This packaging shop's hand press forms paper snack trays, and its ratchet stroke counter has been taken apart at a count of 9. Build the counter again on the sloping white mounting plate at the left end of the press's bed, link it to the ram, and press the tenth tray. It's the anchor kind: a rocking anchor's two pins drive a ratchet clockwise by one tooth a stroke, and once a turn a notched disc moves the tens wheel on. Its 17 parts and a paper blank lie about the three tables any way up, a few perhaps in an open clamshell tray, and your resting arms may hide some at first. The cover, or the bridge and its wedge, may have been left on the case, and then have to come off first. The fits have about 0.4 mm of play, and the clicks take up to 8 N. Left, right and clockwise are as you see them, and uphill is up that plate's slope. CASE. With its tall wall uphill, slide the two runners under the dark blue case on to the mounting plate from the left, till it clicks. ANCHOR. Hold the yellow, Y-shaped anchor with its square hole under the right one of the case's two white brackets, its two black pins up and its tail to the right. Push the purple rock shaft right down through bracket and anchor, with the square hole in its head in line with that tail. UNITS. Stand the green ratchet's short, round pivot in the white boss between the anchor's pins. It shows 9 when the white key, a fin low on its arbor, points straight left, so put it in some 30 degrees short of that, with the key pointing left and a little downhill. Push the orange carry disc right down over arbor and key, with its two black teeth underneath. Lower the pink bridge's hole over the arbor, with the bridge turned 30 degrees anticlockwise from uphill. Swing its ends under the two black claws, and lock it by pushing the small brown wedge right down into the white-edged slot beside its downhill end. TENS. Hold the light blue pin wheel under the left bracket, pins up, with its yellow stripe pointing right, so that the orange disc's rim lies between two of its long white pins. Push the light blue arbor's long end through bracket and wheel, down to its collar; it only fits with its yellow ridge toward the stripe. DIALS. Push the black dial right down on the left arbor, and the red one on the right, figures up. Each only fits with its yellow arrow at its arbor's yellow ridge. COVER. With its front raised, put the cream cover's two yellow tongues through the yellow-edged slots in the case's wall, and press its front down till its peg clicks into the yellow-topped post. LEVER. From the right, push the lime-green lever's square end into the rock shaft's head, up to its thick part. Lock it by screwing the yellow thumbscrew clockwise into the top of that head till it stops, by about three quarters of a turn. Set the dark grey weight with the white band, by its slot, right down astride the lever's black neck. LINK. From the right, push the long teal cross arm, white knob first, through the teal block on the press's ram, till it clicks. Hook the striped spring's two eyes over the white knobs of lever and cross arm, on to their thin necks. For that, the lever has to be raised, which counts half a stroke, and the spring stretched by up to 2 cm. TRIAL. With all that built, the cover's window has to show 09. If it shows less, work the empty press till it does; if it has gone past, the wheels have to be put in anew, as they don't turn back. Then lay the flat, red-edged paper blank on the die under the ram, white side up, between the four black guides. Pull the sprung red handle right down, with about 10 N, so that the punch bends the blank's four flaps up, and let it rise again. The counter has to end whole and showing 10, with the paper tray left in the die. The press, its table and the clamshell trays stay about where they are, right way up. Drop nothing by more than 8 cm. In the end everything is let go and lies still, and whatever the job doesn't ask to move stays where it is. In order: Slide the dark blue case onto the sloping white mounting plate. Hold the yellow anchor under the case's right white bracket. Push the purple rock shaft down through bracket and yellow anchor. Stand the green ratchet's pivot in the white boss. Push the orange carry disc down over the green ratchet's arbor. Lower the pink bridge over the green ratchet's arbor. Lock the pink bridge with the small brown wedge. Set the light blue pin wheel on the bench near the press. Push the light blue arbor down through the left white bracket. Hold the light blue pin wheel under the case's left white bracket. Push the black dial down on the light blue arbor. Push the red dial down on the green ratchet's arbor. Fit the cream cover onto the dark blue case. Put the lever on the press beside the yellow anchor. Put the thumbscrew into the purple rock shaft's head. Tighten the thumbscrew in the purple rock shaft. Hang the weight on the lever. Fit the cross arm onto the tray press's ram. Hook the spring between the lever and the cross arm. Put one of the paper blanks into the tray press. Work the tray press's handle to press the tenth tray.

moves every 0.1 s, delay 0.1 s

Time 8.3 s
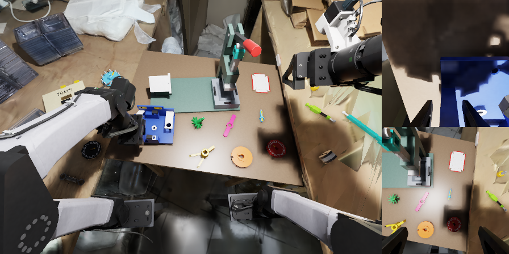C566 R569576315498588548600498507092 L459642299513599500503500600039

hold
hold
L500499500500500500462
L500499500500500500462
L500499500500500500484
L500499500500500500484
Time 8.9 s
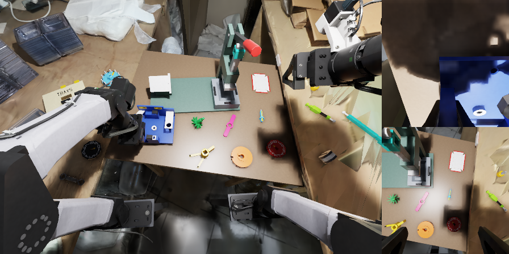C566 R569576315498588548600498507092 L459642299514599500503500600017

L500500500500500500484
L499497495498500500490
L499494489495500501490
L498484489495500501490
L498475488495500501490
L499471495498500500490
L501469507504500500490
L501473511507501499490
L501478510506500499490
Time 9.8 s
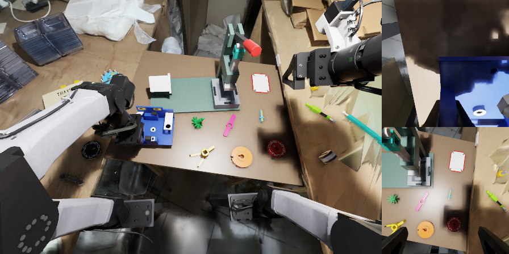C566 R569576315498588548600498507092 L458638297513599494503505600017

L500481506505500499490
L500482505505500499490
L500482506505500499490
L500482507506500500490
L500485506505500500490
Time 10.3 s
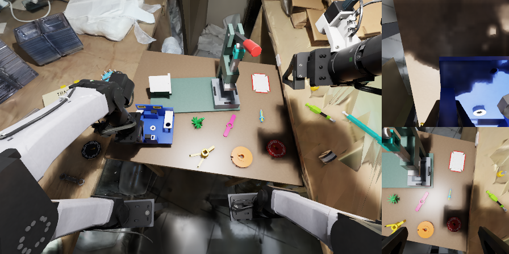C566 R569576315498588548600498507092 L459637297513599496503504600017

L500490504504500500490
L500497501
hold
hold
hold
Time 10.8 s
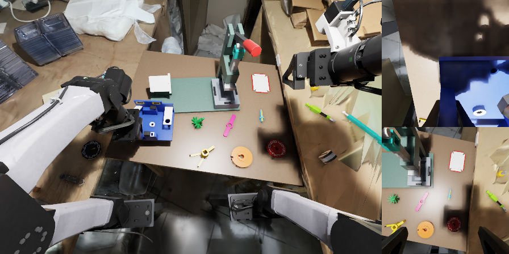C566 R569576315498588548600498507092 L459633299514599500503500600017

hold
L500499507504501499490
L501498513509502497490
L498495517515501496490
L496492521521501496490
L491490522526500495490
L490489523529500495490
L490490527529500496490
L492489533530501497490
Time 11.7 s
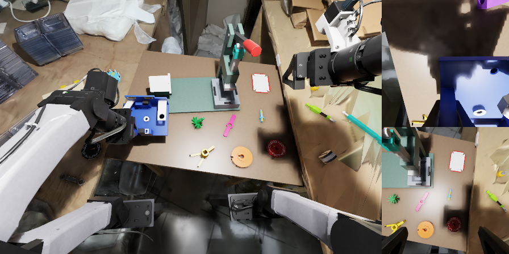C566 R569576315498588548600498507092 L454629301515597521499478598017

L495490541528502497490
L495491546528502498490
L496491551526502498490
L496491553526502498490
L497491554525502499490
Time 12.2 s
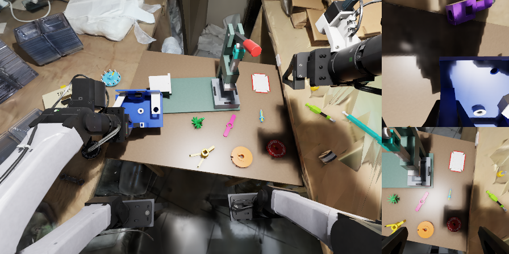C566 R569576315498588548600498507092 L450628308514590542497458591017

L496494553523502499490
L496496550521502499490
L495495548521502499490
L495493547521502500490
L496492545522503500490
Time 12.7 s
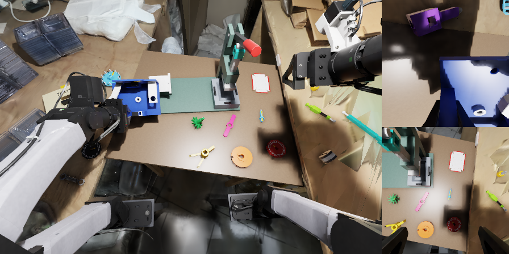C566 R569576315498588548600498507092 L447629319513583555495446584017

L496492543521503500490
L495491541520502500490
L495492538519501501490
L495492536518501501490
L496495533516501501490
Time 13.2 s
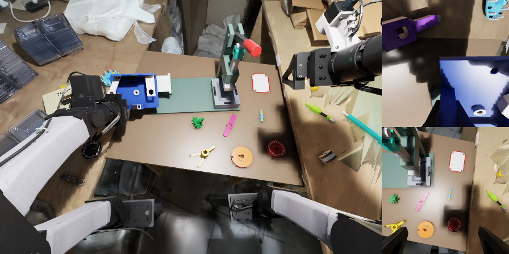C566 R569576315498588548600498507092 L445630327511577562495438578017

L496497531514500501490
L497495527513501501490
L498496525512501500490
L499496525512501500490
L499496524512501500490
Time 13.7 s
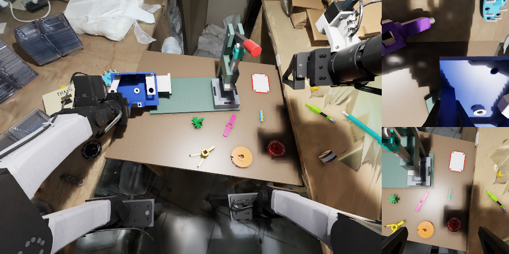C566 R569576315498588548600498507092 L444632330511576564495436577017

L500495523512501500490
L500494523512501500490
L501496521511501500490
L502498519509502500490
L502496518510502500490
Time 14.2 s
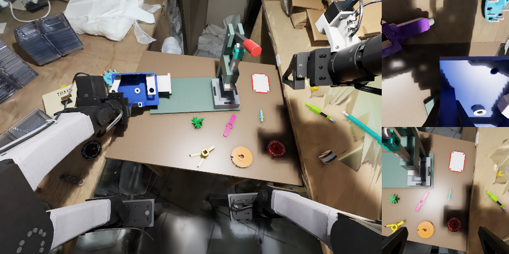C566 R569576315498588548600498507092 L444634331511576564495436577017

L501494519510502500490
L501493519510501500490
L501493519510502500490
L501493519511502500490
L501492518511501500490
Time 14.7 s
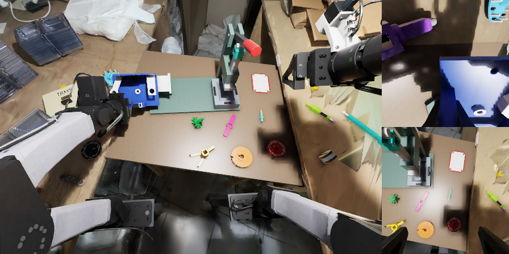C566 R569576315498588548600498507092 L444635331511577563495437577017

L501490517511501500490
L500490515509501501490
L499489514508500501490
L499490511507500501490
L499491509506500501490
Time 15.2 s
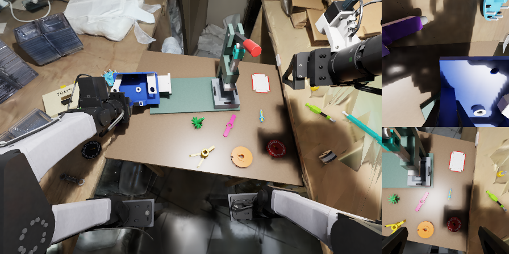C566 R569576315498588548600498507092 L445635334512574567495433574017

L499492506505500501490
L499495503
L499498501
hold
hold
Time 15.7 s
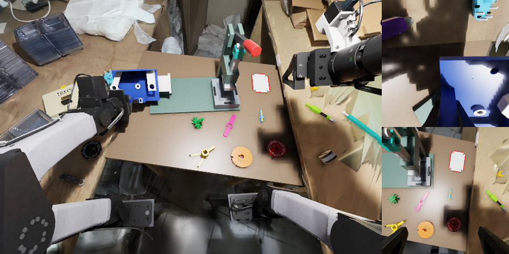C566 R569576315498588548600498507092 L444633336512570570496430571017

L499498502
L499497503501499500490
L500497505
L500498506
L501498507
L501499507
L503499507
L504498508
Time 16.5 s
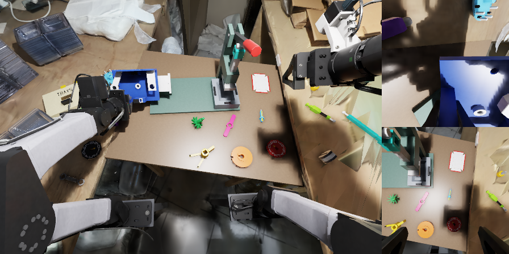C566 R569576315498588548600498507092 L444634336512570570496430571017

L505497508
L506496507
L507496506
L507497506
L507497506
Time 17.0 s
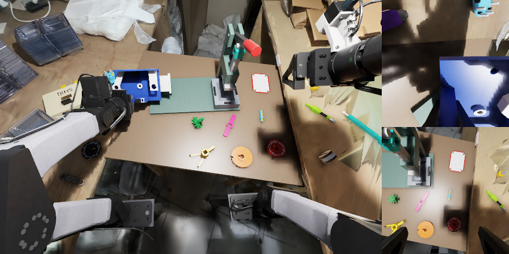C566 R569576315498588548600498507092 L446634337512570570497430571017

L506497506
L508498504499498498490
L511500502498500498490
L520497502500503496490
L528493502501506495490
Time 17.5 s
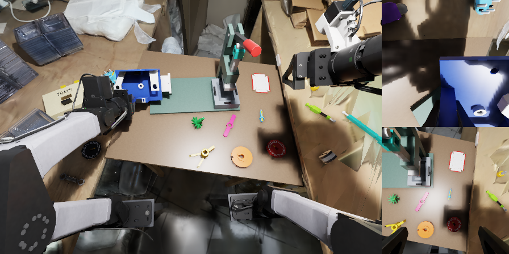C566 R569576315498588548600498507092 L447634337513570570496430571017

L532494500501507495490
L536495498500508495490
L536495498500509497490
L536495498500510500490
L540492501502513499490
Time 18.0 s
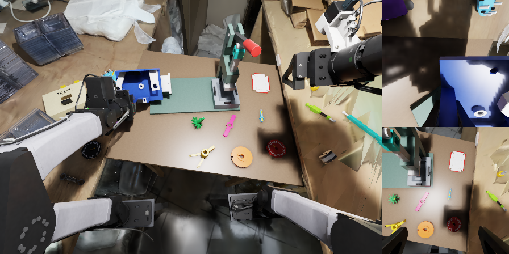C566 R569576315498588548600498507092 L448634336510571570493430571017

L544489504503517497490
L546490505503517494490
L548490505503517491490
L547491505503515492490
L546492505503512493490
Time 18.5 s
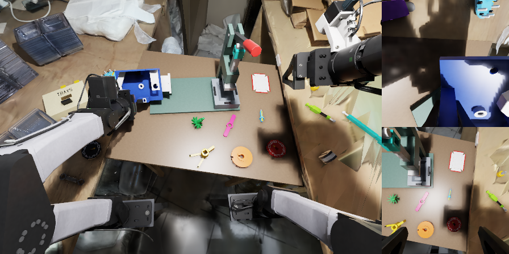C566 R569576315498588548600498507092 L448634336507571570493430571017

L541494505502510495490
L536495504502510496490
L533495504501510497490
L530496503501510498490
L529497503500509498490
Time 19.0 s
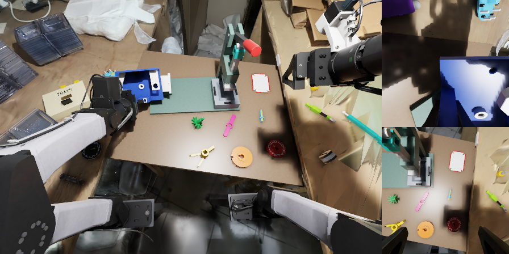C566 R569576315498588548600498507092 L448634336503572570491431572017

L526496504501509498490
L523495505501509498490
L522495505502509498490
L522495506502509498490
L522495505501509498490
L522495505501509498490
L522495506502509498490
L522495505502509498490
L522495505501509498490
L522495505501509498490
L522495505502509498490
L519496504501510499490
L516497503500510500490
L511497503500510501490
L506497503499509501490
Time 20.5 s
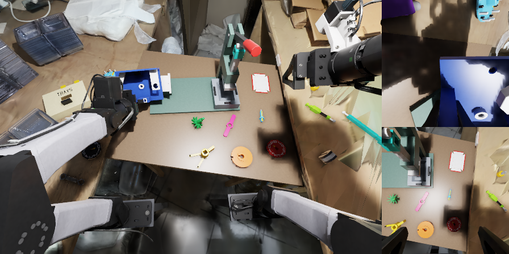C566 R569576315498588548600498507092 L448634336502572570491431571017

L502497503499508501490
L499498503499507501490
L497498503499504501490
L496498503499503501490
L496497504
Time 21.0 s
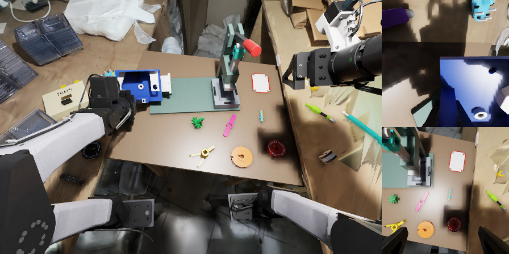C566 R569576315498588548600498507092 L447634336503571570497430571017

L496496506500500500490
L497494508501499499490
L500495507
L502496506500500499490
L502496506
L502496506
L501496506
L501496506
L500496506
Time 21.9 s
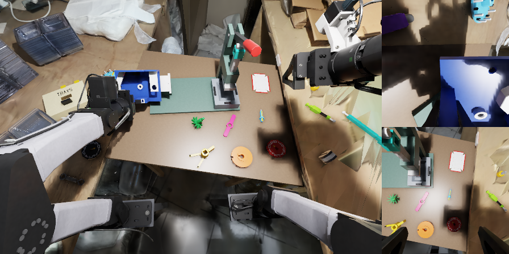C566 R569576315498588548600498507092 L446634336503571570498430571017

L500497504
hold
L500501498
L499502497
L499502497
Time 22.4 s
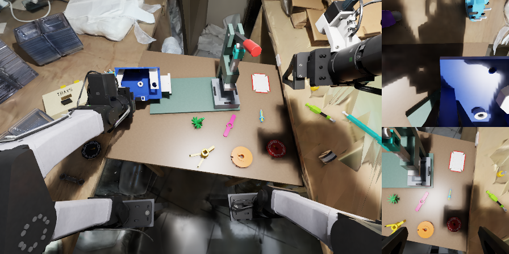C566 R569576315498588548600498507092 L446633338504570571498429571017

L499501497
L500501498
L500501498
L499501498
L499501498
L499501498
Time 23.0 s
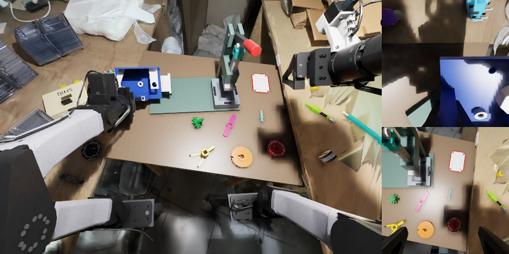C566 R569576315498588548600498507092 L446633338504571571497430571017

L499501498
L499501498
L499501498
L499501498
L499501498
L499501498
L500501498
L499501498
L499501498
L498500499500498500490
L499499500502497500490
L500499499502497500490
L500500498502496501490
L501500499502497501490
L502501499502498501490
L503501499
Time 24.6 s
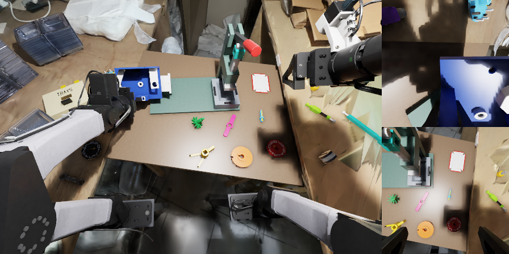C566 R569576315498588548600498507092 L447633338503571570495430571017

L504501500
L505503498501499501490
L506506496500499501490
L507505496
L507505497
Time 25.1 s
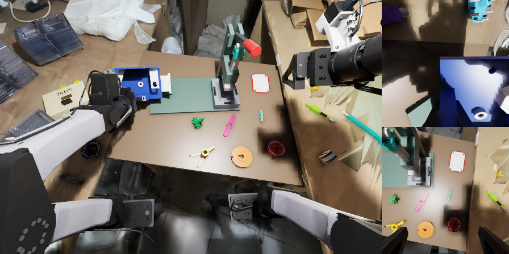C566 R569576315498588548600498507092 L447632338501571570495430571017

L508505498
L509504499
L511503501
L513501503502502499490
L515502502502503498490
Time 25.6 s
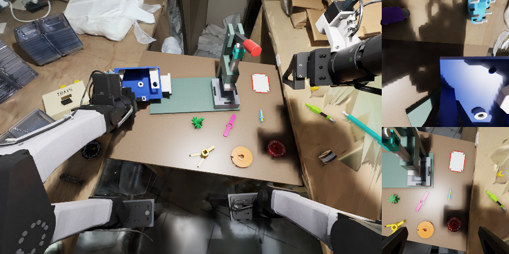C566 R569576315498588548600498507092 L447632337499571570495430571017

L517504501501504498490
L517504501501504498490
L516503501501504498490
L516503501501505497490
L516503501501505497490
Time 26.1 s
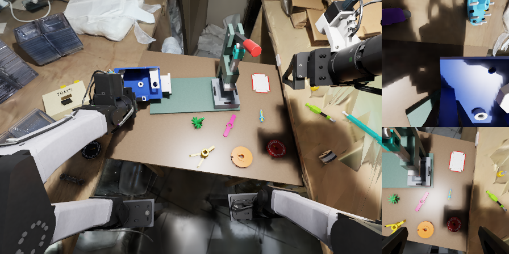C566 R569576315498588548600498507092 L447632337498571570495430571017

L517504501501505497490
L517503501501505497490
L517504501501505497490
L516503501501505497490
L515503502501506497490
L514502502502507497490
L510502502502506498490
L505502502502506498490
L506502502502506498490
L503503501502506499490
L502503501502505499490
L500503501502504499490
L499503501502504499490
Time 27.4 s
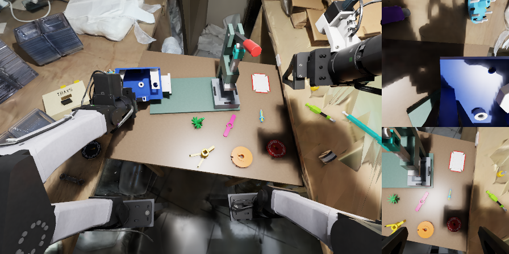C566 R569576315498588548600498507092 L447632337499572570495430572017

L498503501502504499490
L498504500502503499490
L499504500501502499490
L501504500
L502504500501503499490
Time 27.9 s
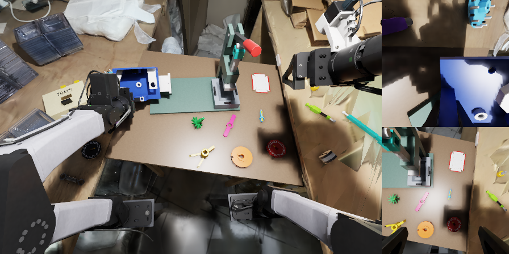C566 R569576315498588548600498507092 L445633337499572570495430572017

L502504500501503499490
L502504500501503499490
L502504500
L502503501
L502501502
L501500502
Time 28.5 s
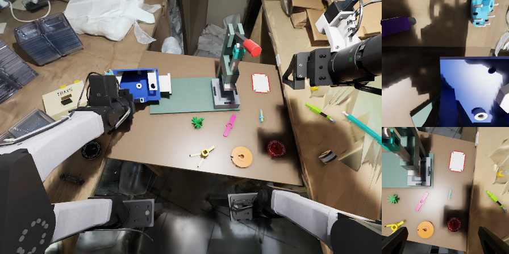C566 R569576315498588548600498507092 L445634336500572569495431572017

L501499502
L500499502
L500499502
L500499502
L500499502
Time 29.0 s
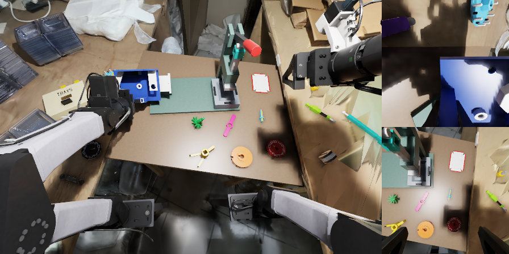C566 R569576315498588548600498507092 L445634336501572570496430572017

L500499502
L500499502
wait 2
L499500500
L499501499499498501490
L500500500
hold
L501498502500499500490
L501497503
L501497503
L501497503
L501497503
L501497503
L501497503
L501497503
L501497503
L501497503
L500498501
L500499499499498501490
L500498500500499501490
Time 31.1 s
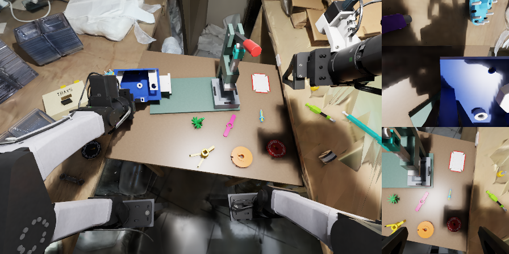C566 R569576315498588548600498507092 L446633337501571570496430571017

L501497500
L500497500
L500497500
L500497500
L500497500
L499497500
L499497500
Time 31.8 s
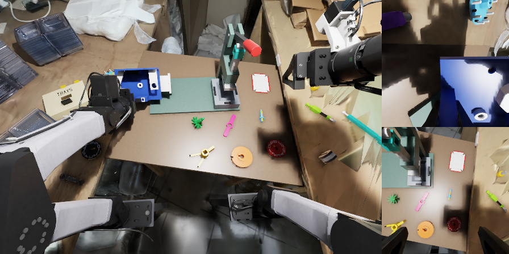C566 R569576315498588548600498507092 L446633337501571570496430571017

L499498499
L499499499
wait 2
L501498500501501499490
L503498501502501498490
L503498501502501498490
L504499501
L505499500501500498490
L506500500
L508501499
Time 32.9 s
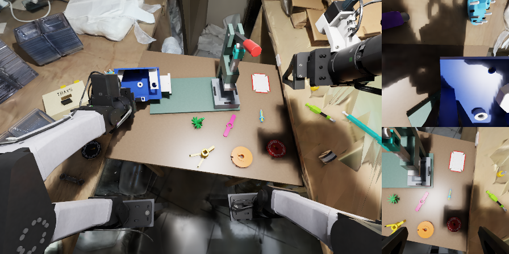C566 R569576315498588548600498507092 L447633338500571570496430571017

L509501499
L508501499
L508501500500500499490
L509501500
L510501500500502498490
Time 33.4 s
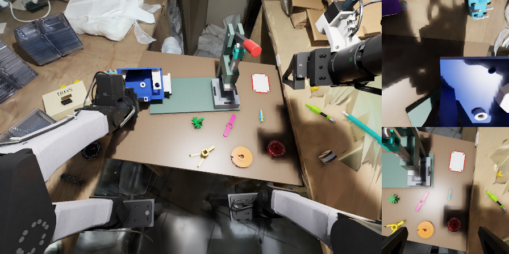C566 R569576315498588548600498507092 L449633337500571570496430571017

L509501500500503498490
L509501500500503498490
L509501500500503498490
L509501500500503498490
L509501500500503497490
L509501500500503497490
L509501500500503498490
L509501500500503498490
L520499501501507496490
L531496501502512495490
L539495500502514493490
L547495499502516490490
L547496499501515492490
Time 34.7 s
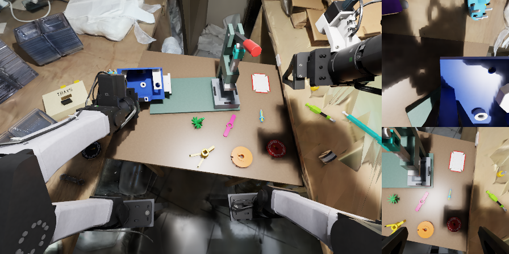C566 R569576315498588548600498507092 L449633337498571570496430571017

L547498498500513494490
L551495501501515494490
L554492503503517493490
L558492504503518490490
L562492504503519488490
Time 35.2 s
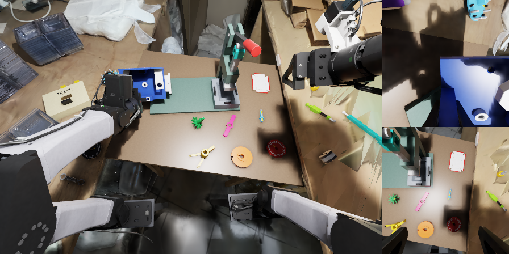C566 R569576315498588548600498507092 L451633337493571570496429571017

L565494502501519487490
L555497499500515489490
L548497499500512491490
L546497498500511492490
L546496499500511493490
